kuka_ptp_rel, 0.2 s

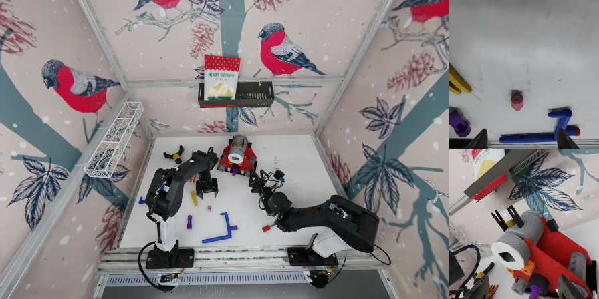R joints 51 86 20 74 37 27, 311 -86 212, 97 24 8, 25 -82 -52, 60. L joints -26 111 80 -73 10 -31, 261 147 73, -29 -6 -95, 12 -99 3, 59. Camera -124 54 897, 64 1 -77, -1 -100 -2

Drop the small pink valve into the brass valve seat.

R: PTP_REL {A1 -0.26, A2 0.21, A3 -0.11, A4 0.36, A5 -0.43, A6 -0.02}
R: GRIP(60.4)
L: PTP_REL {A1 -0.28, A2 -0.07, A3 -1.08, A4 1.19, A5 -0.16, A6 -0.38}
L: GRIP(59.7)
